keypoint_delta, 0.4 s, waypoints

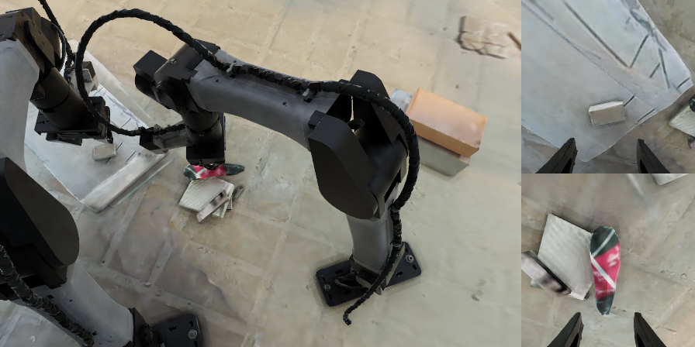R -86 600 287, 1 100 0, -5 0 100, 47. L -302 562 299, 1 100 -1, 100 -1 5, 55. Camera 697, 2 92 38, 100 -2 0

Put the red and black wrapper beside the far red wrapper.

R499511497501501496499501505 L499498503502500498493499500
